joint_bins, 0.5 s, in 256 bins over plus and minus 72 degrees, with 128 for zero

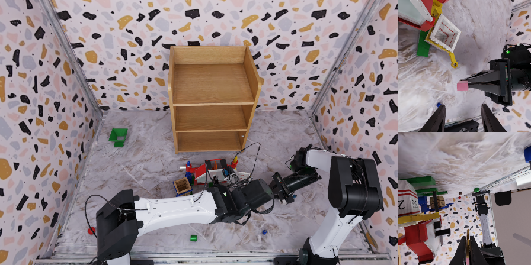R joints -4 106 60 -77 -57 60, 217 -187 106, -25 86 -45, -97 -20 16, 3. L joints -73 100 79 -27 -18 -91, 190 -127 174, 51 -48 -71, 25 -71 65, 41. Camera -127 69 883, 64 -3 -77, -2 -100 2

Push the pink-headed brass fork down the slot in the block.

128 128 128 128 128 128 0 131 135 128 139 129 130 114
